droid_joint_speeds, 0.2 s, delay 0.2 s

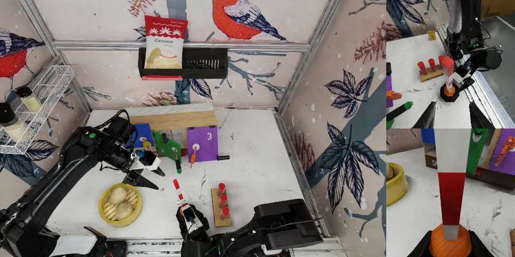R joints 97 89 19 29 65 33, 122 -19 85, 86 42 -29, 46 -89 8, 42. L joints -27 78 82 -82 59 77, 149 65 306, -29 -81 -51, -94 34 0, 39. Camera -116 -31 883, 63 -2 -77, -1 -100 2

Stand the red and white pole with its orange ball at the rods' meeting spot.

[0.00, 0.26, -0.05, 0.29, -0.03, -0.04, 1.00, 0.00, 0.00, 0.00, 0.00, 0.00, 0.00, 0.55]
